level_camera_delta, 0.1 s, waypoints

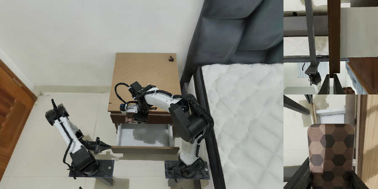R -17 845 411, -18 98 -2, 11 4 99, 59. L -214 1090 322, 96 27 0, 0 -2 100, 7. Camera 1374, 0 83 56, 100 0 0

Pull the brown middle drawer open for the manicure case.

R498498474504491507493 L502498462499505498493
